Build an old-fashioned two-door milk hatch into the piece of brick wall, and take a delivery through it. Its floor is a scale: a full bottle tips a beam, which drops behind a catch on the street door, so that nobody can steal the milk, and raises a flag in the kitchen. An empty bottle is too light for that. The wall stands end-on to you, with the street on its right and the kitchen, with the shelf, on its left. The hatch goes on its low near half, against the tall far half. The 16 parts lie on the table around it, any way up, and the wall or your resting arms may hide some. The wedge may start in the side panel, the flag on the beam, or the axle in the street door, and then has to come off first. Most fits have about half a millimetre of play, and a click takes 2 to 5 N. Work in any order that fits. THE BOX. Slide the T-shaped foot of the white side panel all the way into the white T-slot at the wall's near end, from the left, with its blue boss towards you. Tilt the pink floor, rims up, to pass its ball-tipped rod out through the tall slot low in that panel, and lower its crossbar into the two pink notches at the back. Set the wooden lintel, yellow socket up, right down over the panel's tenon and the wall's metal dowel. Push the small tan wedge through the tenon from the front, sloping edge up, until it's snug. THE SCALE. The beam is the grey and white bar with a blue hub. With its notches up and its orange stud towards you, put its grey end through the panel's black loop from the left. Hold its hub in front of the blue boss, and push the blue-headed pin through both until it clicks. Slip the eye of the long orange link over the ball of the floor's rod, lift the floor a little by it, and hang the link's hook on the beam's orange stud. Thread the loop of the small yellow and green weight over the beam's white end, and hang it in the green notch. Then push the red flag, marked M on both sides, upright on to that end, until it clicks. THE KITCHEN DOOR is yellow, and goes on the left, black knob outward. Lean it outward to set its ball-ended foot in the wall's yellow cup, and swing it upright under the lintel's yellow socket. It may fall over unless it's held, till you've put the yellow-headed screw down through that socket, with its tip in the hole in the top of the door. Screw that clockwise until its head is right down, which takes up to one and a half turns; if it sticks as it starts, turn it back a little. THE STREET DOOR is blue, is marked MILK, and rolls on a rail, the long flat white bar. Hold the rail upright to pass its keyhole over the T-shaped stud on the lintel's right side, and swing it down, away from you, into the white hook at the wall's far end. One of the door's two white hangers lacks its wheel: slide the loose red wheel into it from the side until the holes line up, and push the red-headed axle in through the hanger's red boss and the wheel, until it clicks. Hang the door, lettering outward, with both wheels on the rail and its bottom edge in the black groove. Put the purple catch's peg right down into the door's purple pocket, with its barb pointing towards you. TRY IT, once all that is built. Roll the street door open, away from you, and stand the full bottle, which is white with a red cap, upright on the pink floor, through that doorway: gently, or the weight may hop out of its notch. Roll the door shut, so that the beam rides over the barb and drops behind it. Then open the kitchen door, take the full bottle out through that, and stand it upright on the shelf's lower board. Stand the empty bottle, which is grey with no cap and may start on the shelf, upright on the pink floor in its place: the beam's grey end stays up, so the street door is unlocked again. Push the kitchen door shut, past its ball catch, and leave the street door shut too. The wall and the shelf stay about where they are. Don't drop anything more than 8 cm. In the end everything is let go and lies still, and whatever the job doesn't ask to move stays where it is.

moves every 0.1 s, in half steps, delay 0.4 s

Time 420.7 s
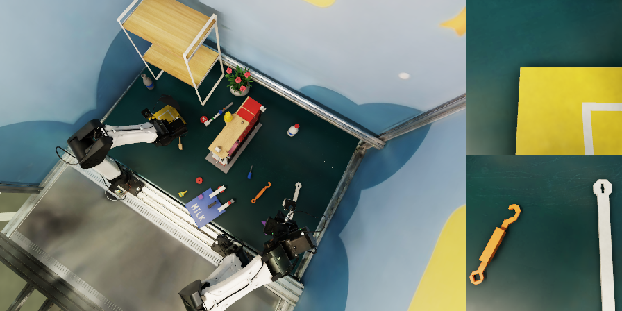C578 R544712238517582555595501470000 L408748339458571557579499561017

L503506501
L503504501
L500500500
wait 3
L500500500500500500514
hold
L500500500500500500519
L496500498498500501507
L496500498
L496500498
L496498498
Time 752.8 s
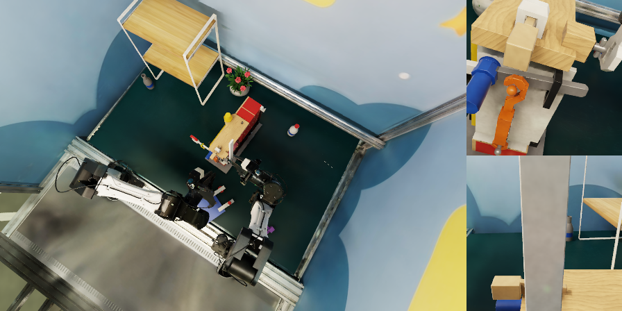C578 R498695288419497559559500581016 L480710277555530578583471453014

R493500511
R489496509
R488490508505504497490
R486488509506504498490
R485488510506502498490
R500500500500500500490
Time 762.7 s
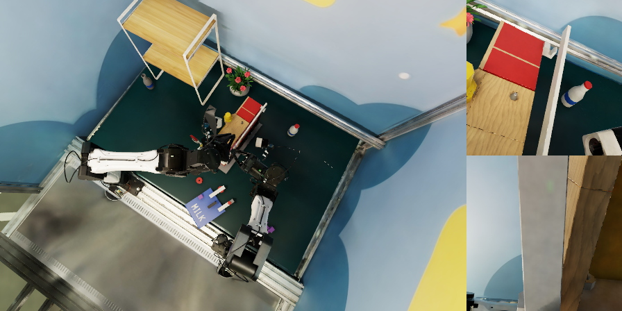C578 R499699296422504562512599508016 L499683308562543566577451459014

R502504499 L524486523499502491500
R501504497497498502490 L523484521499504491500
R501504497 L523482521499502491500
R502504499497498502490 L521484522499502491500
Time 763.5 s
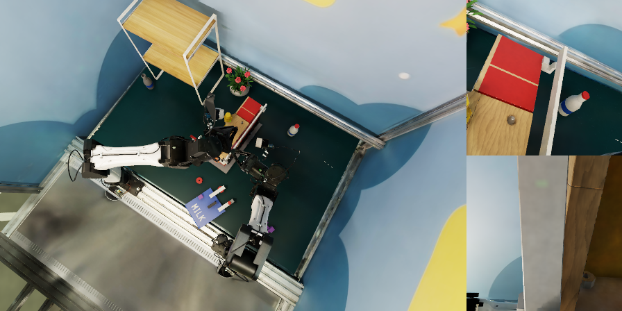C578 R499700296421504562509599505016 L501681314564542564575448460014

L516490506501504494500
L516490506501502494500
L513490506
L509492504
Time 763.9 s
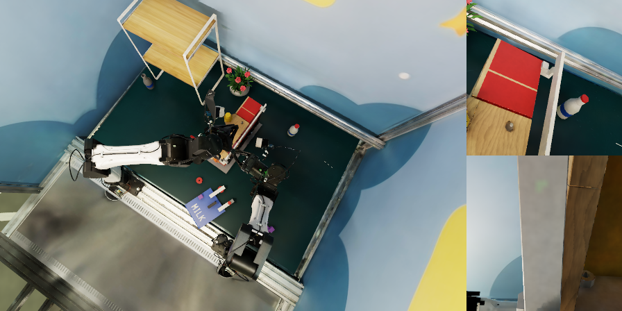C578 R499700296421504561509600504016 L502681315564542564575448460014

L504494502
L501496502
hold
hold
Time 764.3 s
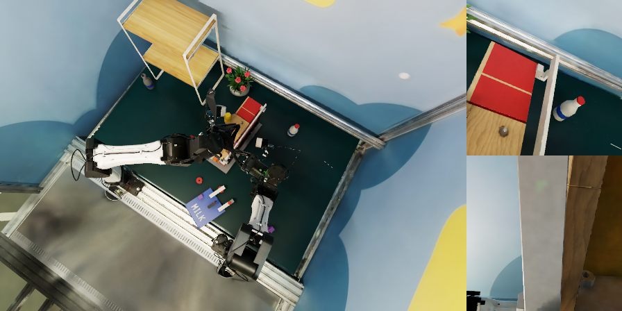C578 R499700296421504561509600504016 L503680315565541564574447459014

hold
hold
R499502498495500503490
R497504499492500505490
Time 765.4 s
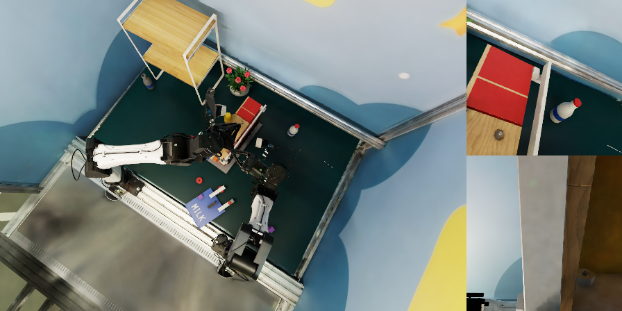C578 R499700296421505561507600501016 L504680315566540564573446458014

hold
hold
hold
R497502499497500502514
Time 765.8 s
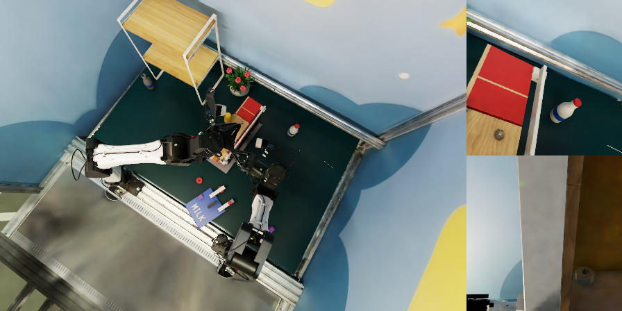C578 R499701296421504561504600498016 L504680315566540564573446458014

R497502499497500502512
R497502499498500501511
hold
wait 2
R513504487498502501500 L488516474488502508500
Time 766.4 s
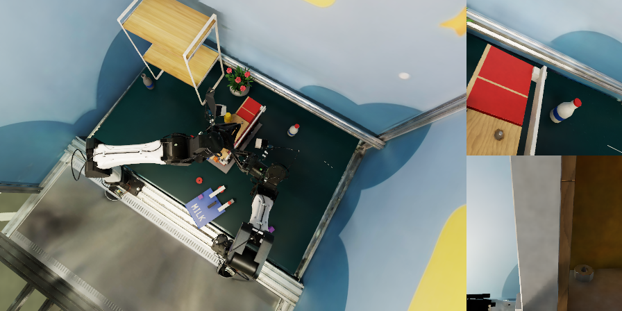C578 R499701296420505560503600496027 L504680315566540564573446458014

R526508474496500500500 L480530449478504514500
R531510466494500502500 L473536439473504517500
R526510467489504502500 L472538418469508515500
R512508466487508501500 L469536406466510514500
R505508466484510501500 L466534401465510515500
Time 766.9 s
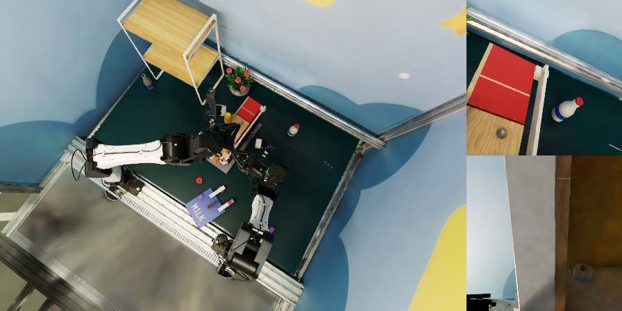C578 R499702295420505560502600494027 L503680315565542564574447460014

R504512465478514500500 L466526398464510511495
R504520465473518498500 L466522398465510508495
R503524463469520496500 L465526404465508508500
R500528460466518495500 L463526405465508508500
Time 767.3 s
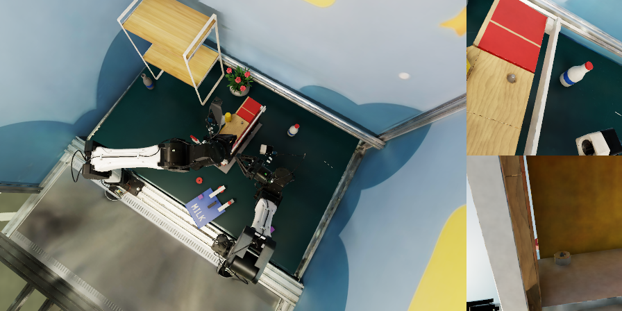C578 R504705291422508562498599486027 L500686305563555555577448464014

R501530457463518495500 L463524405465508508500
R500530455462518493500 L463524405465510508500
R499526453463516490500 L462524403465510508500
R499522453465514489500 L462528403465510508500
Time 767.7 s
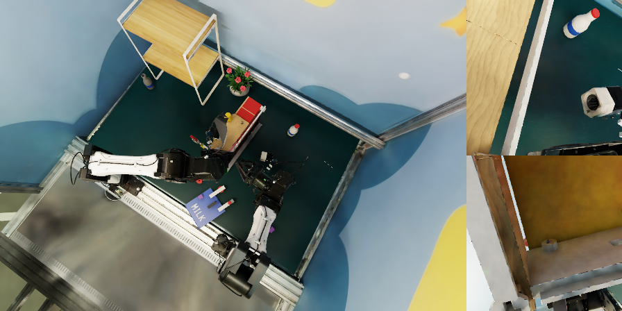C578 R504706287427516566497596473027 L497691290562566543579447468009

R500520455465512489500 L461530404468510509500
R500514460465508486500 L463536408468510509491
R501510461467506485500 L465538411468510506491
R501506461469504484500 L467538419470508505500
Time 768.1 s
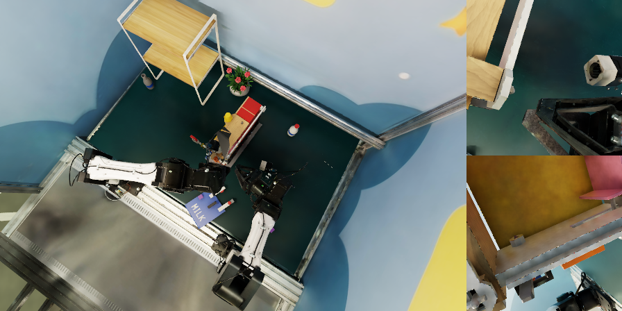C578 R503710281432530567495590456027 L495696276561574529579446473009

R499508458469502484500 L472542423472508501500
R498506456466502484500 L478540424473508498500
R499504458468500483500 L480542427473508498500
R499504458468498483505 L483542428473506498500
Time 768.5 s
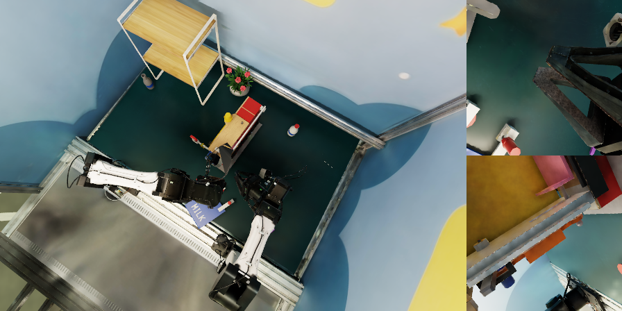C578 R503714276437544563496580440027 L491704263557581516582448476000

R498504456468496483505 L483544428473506498500
R495506456466496484500 L483548428473506498500
R494506457466492484500 L478556431475508502500
R495508456465492486500 L477560434476508503500
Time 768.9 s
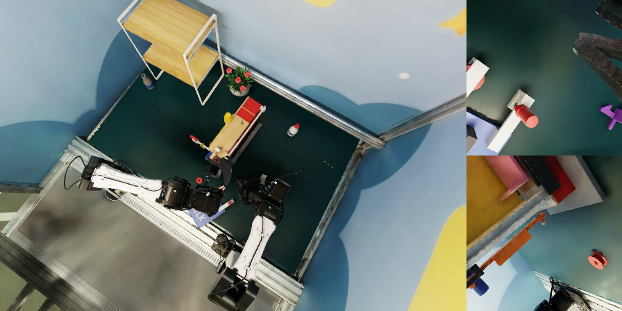C578 R504716271440557557498570429027 L488714255553584507583449478000

R497510457465490486500 L475566435478508507500
R496508464472492489500 L481548451484506505500
R495508463470490490500 L478554455488506508500
R497506462469488489500 L475558461489504509500
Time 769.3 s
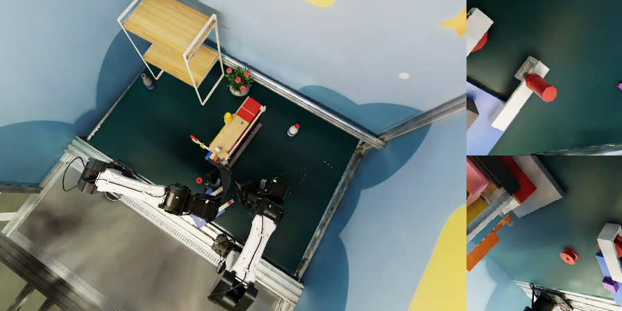C578 R504718266445569547503558418032 L486723246552585496583448480000

R497506462467488490500 L470562464490504511500
R496502467476490492500 L473550472493504511500
R496504460470486490500 L480532480495502508500
R497504457466484491500 L486516485496502505500
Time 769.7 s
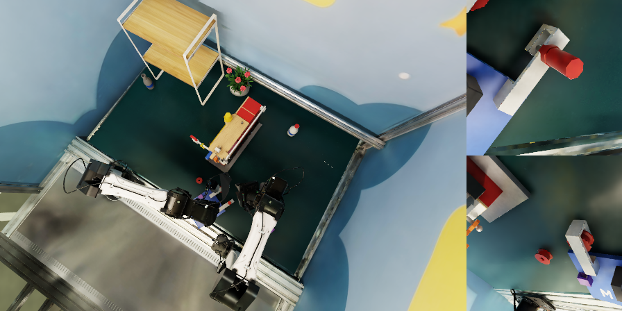C578 R504720262448578534509544411032 L484731238550586488584449482000

R496504460469484492500 L485514488
R496504460469484492500 L484514489
R493502459469484492500 L485514491
R495502463467482493500 L486514492
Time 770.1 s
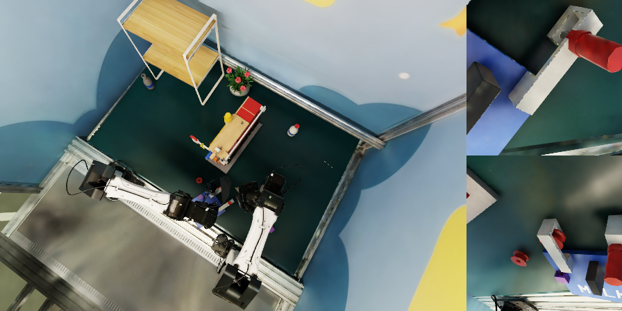C578 R504722259450584521514532406032 L482736236547587486585451482000

R497498469475486494500 L490510495
R496500467475486497500 L493506497
R493500467475484497500
R492500469472482497500
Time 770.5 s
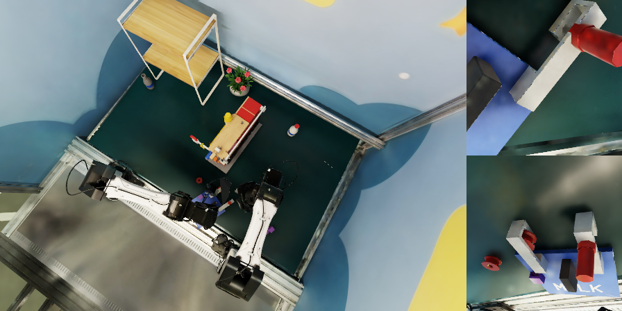C578 R504724256452588506521518404032 L481737235546587485585451482000

R492496472477486498500
R496492474485490498500
R497488476490494499500
R496486479491494501500
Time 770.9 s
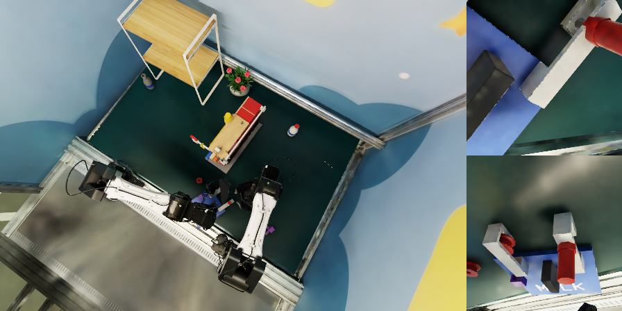C578 R504726254454589495526508404032 L480738234545588484586453482000

R495486482491494501500
R495486482492494503500
R495488484494496502500
R494492487494496502500
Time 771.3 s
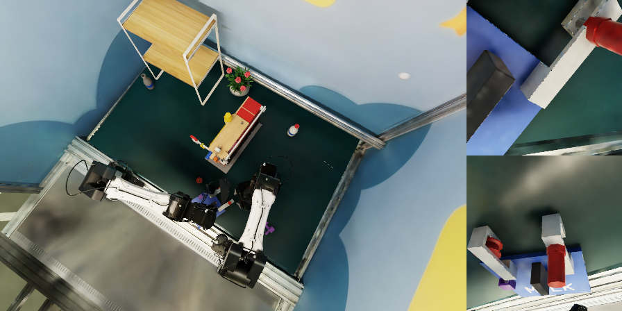C578 R503727253455589489529503404032 L480738234545588484586453482000

R497496492
R498498497
hold
hold
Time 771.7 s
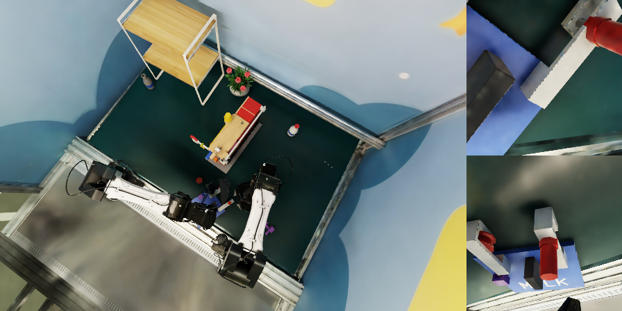C578 R503725252455589487531501405032 L480738234545588484586453482000

hold
R492528510506504498500 L510514496498500494500
R484550515511506498500 L516526492496500490500
R484552515511506498500 L516526492496498490500
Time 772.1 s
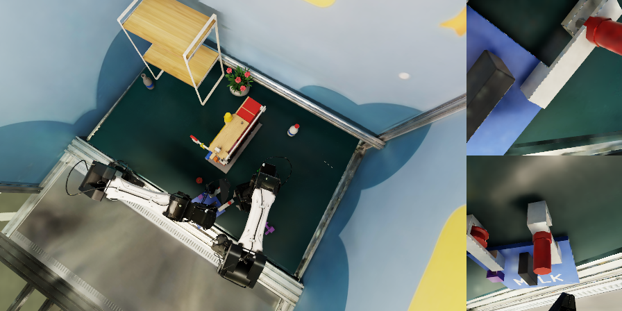C578 R503725250455588484532500405032 L480738234545588484586453482000

R481546512509506499500 L515532493498498494500
R483538511509508499500 L513532494
R479538501507506500500 L508534497
R482528502506506501500 L506528501
R486518504506506501500 L504522502500498500500
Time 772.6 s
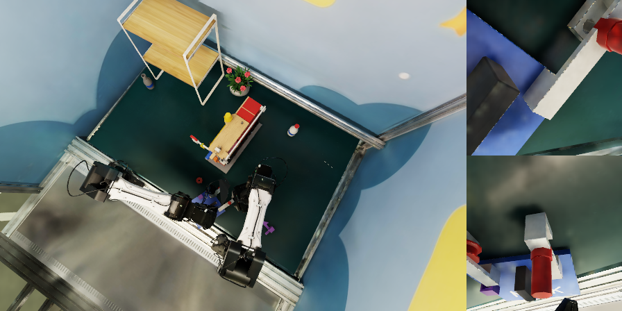C578 R501731250456588484533500406032 L481742234547587483585450482000

R486514504506506501500 L504516502
R485516498504506502500 L502516503501500502500
R486512497504506502500 L500516504
R487510499504506502500 L500518504
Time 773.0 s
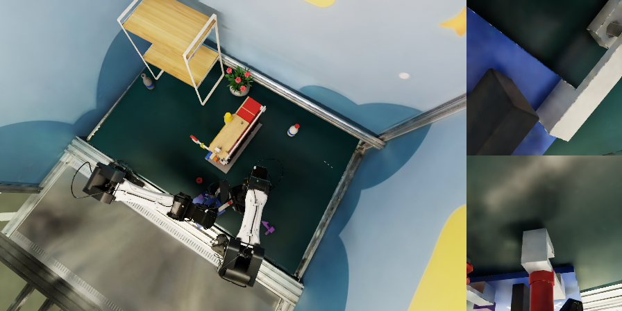C578 R498736249457589484533499406032 L481747233547586483585450482000

R487510499504506502500 L500516504
R486512497504504502500 L499518506
R488510496504506502500 L499516506
R491506501504506502500 L500514504
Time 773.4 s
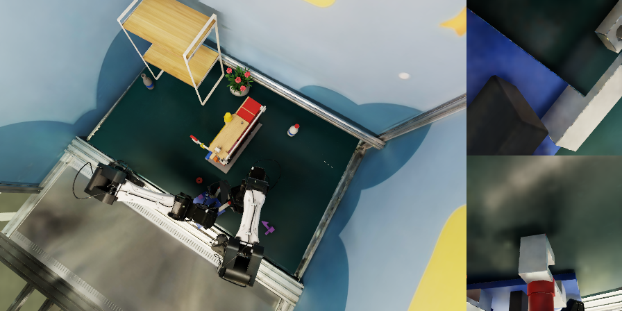C578 R497738248457589484534499406032 L481748233547586483585450482000

R492502503504506502500 L499512506
R493500504506506501500 L499512506
R493500504504506502500 L499512506
R495500503504506502500 L499512506
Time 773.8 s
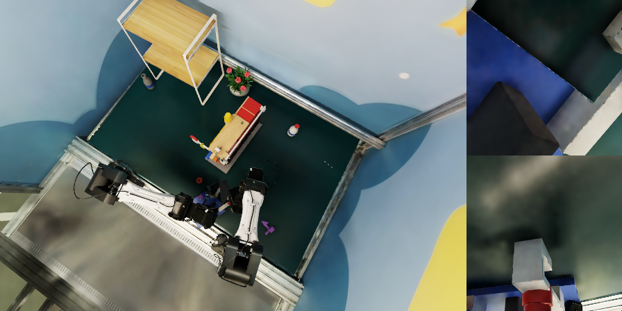C578 R496740247456588483534498406032 L481749233548586483585450482000

R494500502504506502500 L499512506
R494500502504504502500 L498512504
R497498502 L497512502
L495512503
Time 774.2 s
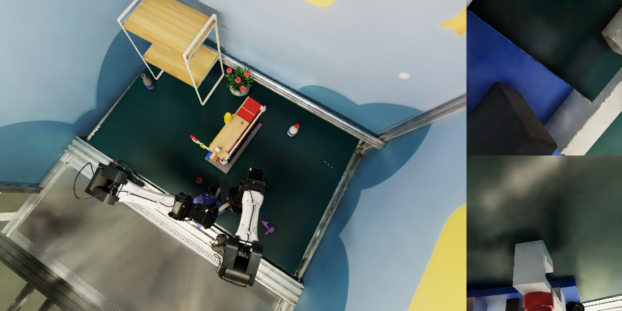C578 R496740247456588483533498406032 L481749233548586483584449482000

L495512503
L495512503
L495512503
L495510503
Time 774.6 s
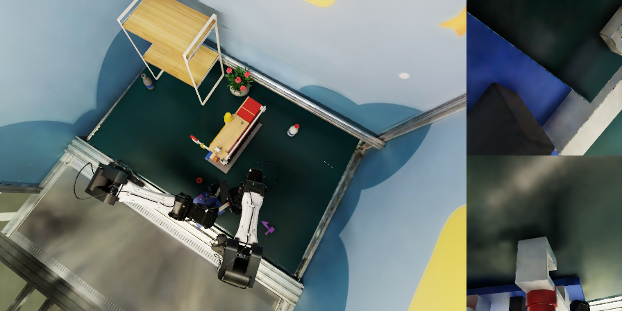C578 R495740248455588485532500405032 L481749233548586482584449483000

R503500498500500500486 L494512502
R504500500499502498486 L494512502
R504500500499502498474 L494512502
R504500500500500500481 L495512503
R504500500500500500486 L495512503503500505500
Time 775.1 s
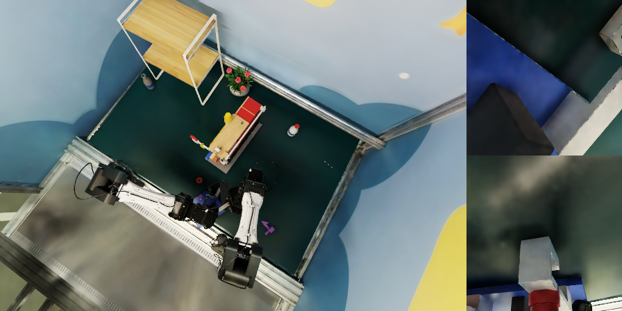C578 R495740248455588486531501405032 L481749233548586482584449483000

R502500499500500500487 L495512503503500505500
R502500499499500498487 L495510503
L495510503
L495510503
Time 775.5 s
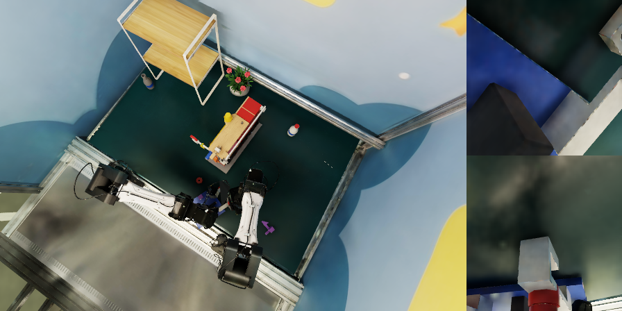C578 R495740248455588486531501405014 L482749233548586482584449483000

L495510503
L494510506
L494510506
L494512506
L495510503
L493512504
R501494497 L495510503
R500488496 L496512505
R500486496498500501490 L496510505
R498482497 L494512506503500505500
R498478497 L493512504503500505500
R497474495 L493512504503500505500
R497468495 L493512504503500505500
R495472496 L492512505503500505500
R496472498 L493510504503500505500
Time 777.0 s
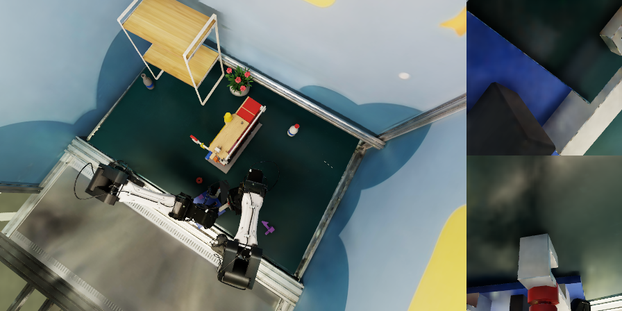C578 R495740247456589486532500405014 L482749233549586482584449483000

R496472498 L492512505504500507500
R496472498 L492512505503500505500
R496472498 L492510505503500505500
R497472499 L492510505503500505500
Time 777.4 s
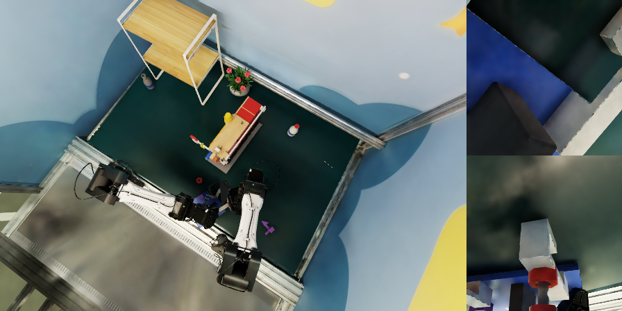C578 R495737247456589486532500405014 L482749233549585482584448483000

R496474500 L492510505503500505500
R497474502 L492512505503500505500
R498474504 L493510504503500505500
R499476506504500502490 L492510505503500505500
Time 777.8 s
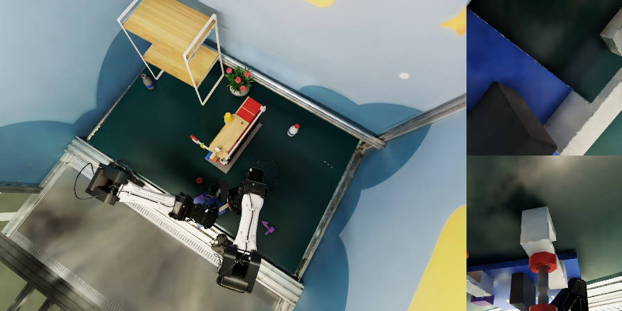C578 R495734247456589485532500405014 L482749233549585482584448483000

R499482506 L492510505503500505500
R498486504 L492510505503500505500
R499490506 L490510504503500505500
R499490506 L490512504503500505500
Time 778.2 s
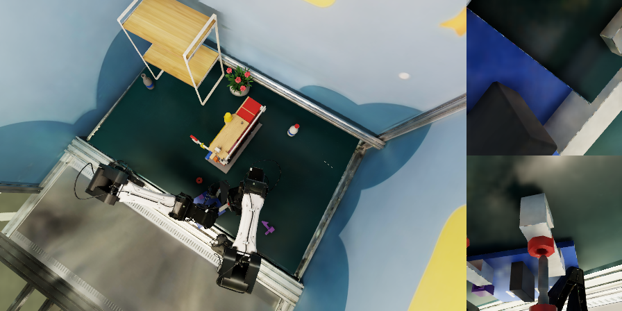C578 R495732247456588484532499405014 L482749233549585482584448483000

R499490506 L492510505503500505500
R499492506 L492510505503500505500
R498494504 L492510505503500505500
R498496504 L492510505503500505500
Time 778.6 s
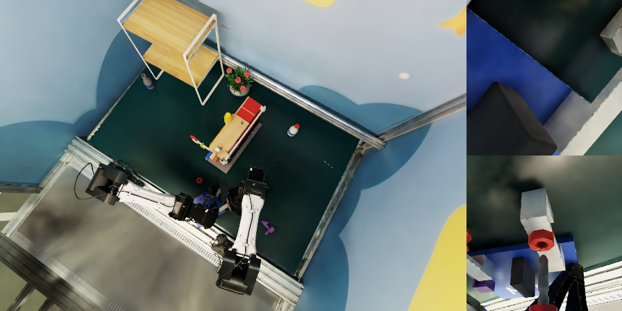C578 R495731247456589485532499405014 L482749233549585482584448483000

L492510505503500505500
L492510505503500505500
L492510505503500505500
L492510505503500505500
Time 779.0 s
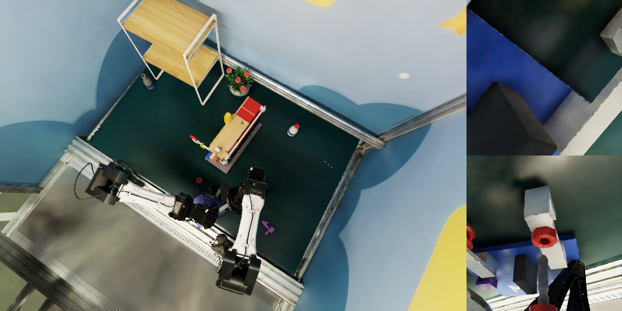C578 R495730247456588485531500405014 L482749233549585482584448483000

L492510505503500505500
R507476493497512495490 L484494508506500510500
R515452486493522493490 L475476513509500514500
R529448486496536486490 L475450516510506512500
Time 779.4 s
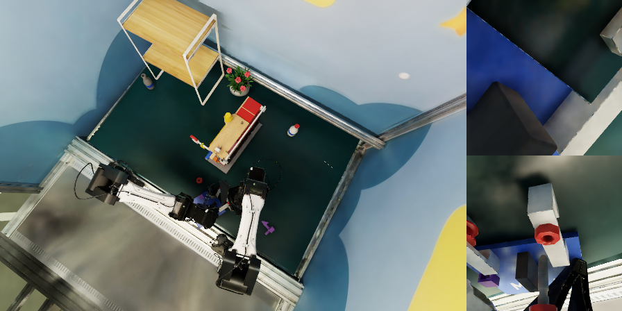C578 R495730248455588486531501405014 L482749233549585482584448483000

R539458487498544482490 L481426519510512505500
R544472477500532478490 L483416525515528498500
R546476471504518473490 L485404529514540489500
R529484472508492476490 L486400537515550483500
R517490475509472480490 L482404540517556482500
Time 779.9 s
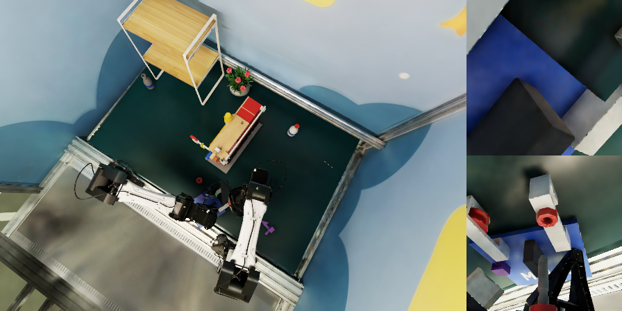C578 R498723248457590493522503402014 L479749234543589485587455480000

R506500480508456483490 L476416541518558484500
R503504482506446484490 L466430540520558487500
R499504484509442485490 L465436539520558487500
R498502485510440486490 L466434540520558487500
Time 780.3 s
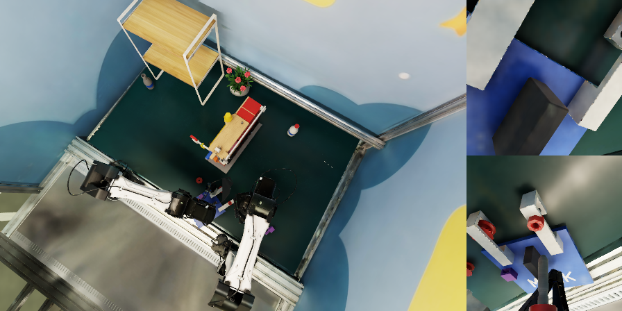C578 R502717245465594502514508401014 L476743239539591486583459462000

R498502485509440487490 L468434539519558485514
R496504486509440487490 L471434540518558484506
R496506486507440489490 L470440538518556484505
R497504488507440489490 L470444538519556485500
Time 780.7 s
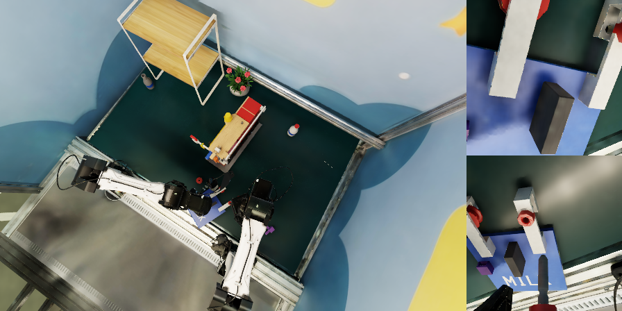C578 R502717242470595499537511408014 L471738246536592485569463438000

R497504488507442489490 L470450538519558485506
R497504488507442489490 L471454540520558483505
R496504490507442489490 L471460540520558483510
R496506490508442490490 L472462539520558483508
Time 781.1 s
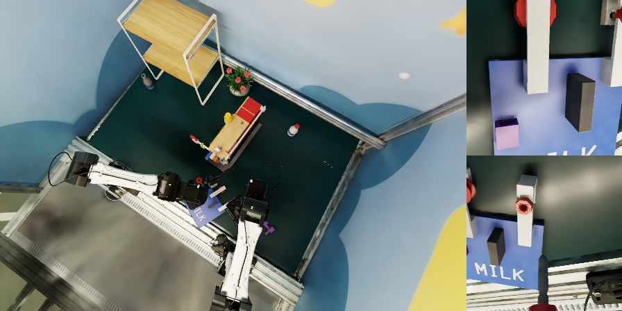C578 R500716239473596496562514423014 L467734253533593485550469419004

R498506489506442491490 L474464538520558483512
R497506488506442491490 L474466538520558483508
R496506486505440490490 L474470538520556483513
R494506487505440490490 L474470538519556481509
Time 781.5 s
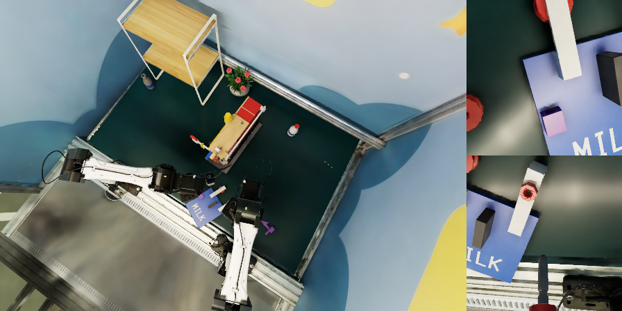C578 R498716237478597493581515443014 L462733260530594486528477407014

R496508486504442491490 L476470537519554481513
R497508488504442491490 L477470538517552482509
R497510488504442491490 L479470537517548482513
R497510488504442491490 L479472537515544483508
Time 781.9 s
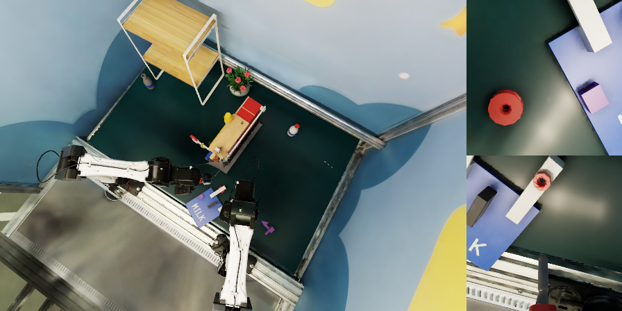C578 R497715236481598492592515465014 L458733266528595487506485401027

R496510486502442492490 L486470523509532485505
R498512485502442492490 L496466509505522485500
R496512483500442493490 L506464498502512485500
R498512485502442492490 L507464496499508484500
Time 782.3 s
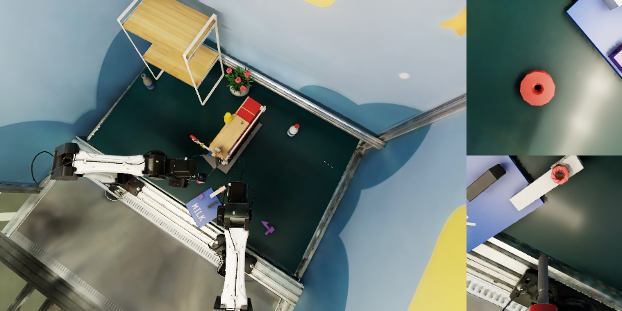C578 R495715233487599491599513496014 L452735274526596490481495402045

R496512486500442493490 L507464496498504485500
R496512486499442491490 L507464496498504485500
R496512486499444491490 L508468497499502487500
R496512486501444490490 L506480498497502492500
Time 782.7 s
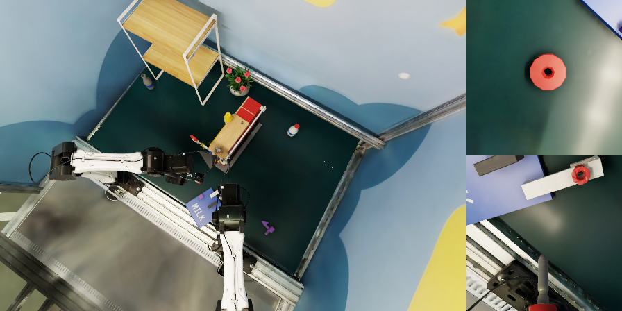C578 R494714231491599491596511524014 L450735277525596491471498404047

R496512486501444490490 L504492500
R496512486499442491490 L504498500
R498512485499444491490 L504498500
R499512487499444491490 L504498500
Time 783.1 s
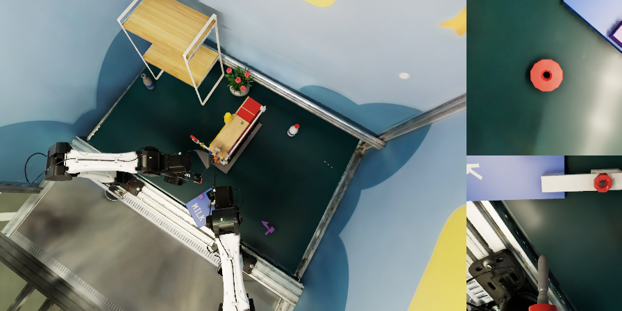C578 R492714230495599491588509548014 L451732276530595490469499405047

R497512488499444491490 L503498501
R497510488499442491490 L503498501
R497512488499442491490 L504498500
R497512488499442491490 L503498501
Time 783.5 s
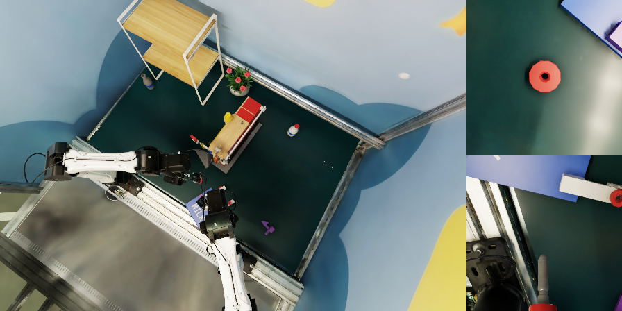C578 R491714228500600492569506572014 L451731276530595489469499405047

R497512488498444489490 L503498501
R497512488498444489490 L503498501
R497512488498444489490
R497510488500444488490
